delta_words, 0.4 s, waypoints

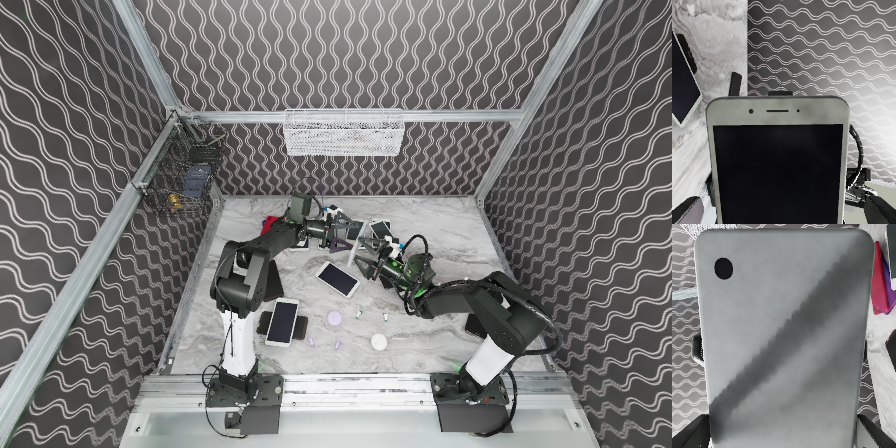R 68 695 454, -82 -6 58, -16 98 -13, 78. L 50 695 503, 98 13 -13, 15 -98 13, 89. Camera 900, 0 78 62, 100 0 0

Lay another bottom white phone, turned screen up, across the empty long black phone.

R right 0 tipaway 0 close 41 L right 5 down 3 near 2 tipnear 1 cw 1 open 1
